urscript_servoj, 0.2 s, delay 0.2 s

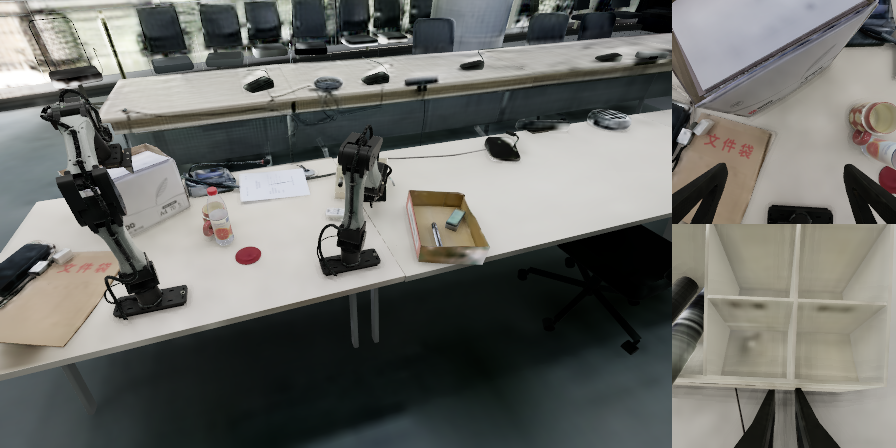R joints -37 93 29 22 -15 -13, 322 -503 37, 73 -23 -65, -31 -95 0, 16. L joints 14 78 99 -84 5 11, 276 361 310, 45 2 -89, 3 -100 -1, 94. Camera -793 -48 849, 75 -20 -63, -26 -96 0
servoj([-0.6522, 1.6240, 0.5145, 0.3759, -0.2572, -0.2269]) # right
rq_move(210) # right
servoj([0.2383, 1.3582, 1.7236, -1.4722, 0.0898, 0.1903]) # left
rq_move(0) # left

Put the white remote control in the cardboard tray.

servoj([-0.7178, 1.3777, 0.6337, -0.3406, -0.4635, -0.6999]) # right
rq_move(96) # right
